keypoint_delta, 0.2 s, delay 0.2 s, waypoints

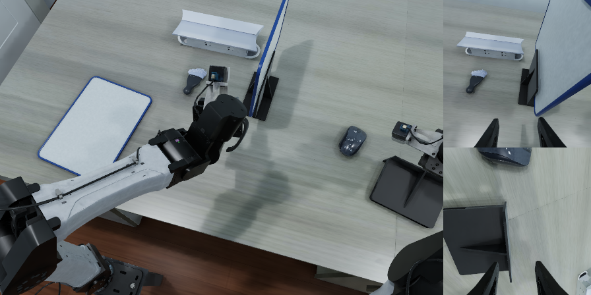R 471 662 266, 12 95 30, 49 -32 81, 41. L 11 602 374, 21 48 85, 98 -10 -19, 44. Camera 807, 0 92 40, 100 0 0

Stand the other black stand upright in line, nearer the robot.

R506506500504499484497509480 L437504492468527498476534472
